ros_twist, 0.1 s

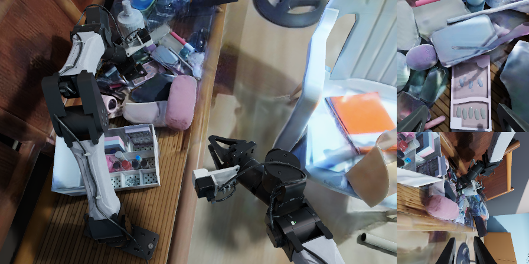R 252 59 237, 44 85 -29, 43 9 90, 23. L 510 402 60, 46 -28 -85, -63 -78 -8, 87. Camera 41 21 803, 37 13 -92, 33 -94 0

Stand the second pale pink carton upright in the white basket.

right_twist: {linear: {x: -0.001, y: -0.003, z: -0.006}, angular: {x: 0.00, y: 0.00, z: 0.00}}
right_gripper: {position: 0.022}
left_twist: {linear: {x: 0.005, y: -0.002, z: -0.011}, angular: {x: 0.00, y: 0.00, z: 0.00}}
left_gripper: {position: 0.088}
